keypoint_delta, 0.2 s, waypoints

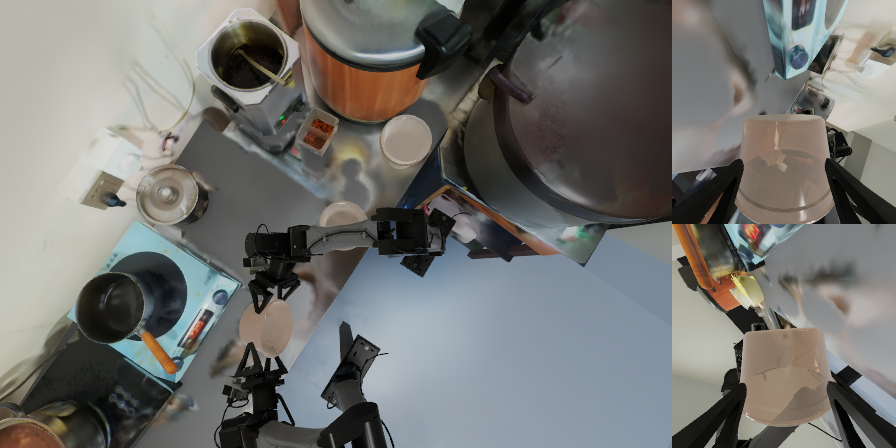R -174 912 -94, -29 37 -88, 50 84 19, 87. L -195 915 -215, -19 41 89, -41 -86 31, 88. Camera 1055, 0 99 13, 100 0 0

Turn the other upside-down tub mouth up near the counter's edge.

R495493469470588541533520524 L487493519497578481562511473
